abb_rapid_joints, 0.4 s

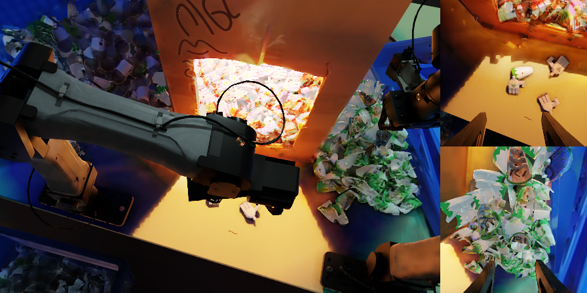R joints 4 89 72 -66 -4 -18, 295 -279 143, 12 7 -99, 37 -93 -3, 45. L joints -83 99 78 -76 -17 -105, 85 35 130, 28 15 -95, 36 -93 -4, 60. Camera -113 -30 717, 41 12 -90, 27 -96 0
T_ROB_R: MoveAbsJ [4.1,89.0,72.3,-66.3,-3.8,-17.7], vmax, fine, tool0;
T_ROB_R: g_MoveTo 45.1;
T_ROB_L: MoveAbsJ [-82.9,98.7,78.3,-76.1,-17.5,-104.8], vmax, fine, tool0;
T_ROB_L: g_MoveTo 60.5;

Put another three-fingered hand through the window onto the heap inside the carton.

T_ROB_R: g_MoveTo 45.3;
T_ROB_L: MoveAbsJ [-83.7,99.8,75.5,-71.8,-14.1,-108.4], vmax, fine, tool0;
T_ROB_L: g_MoveTo 60.2;
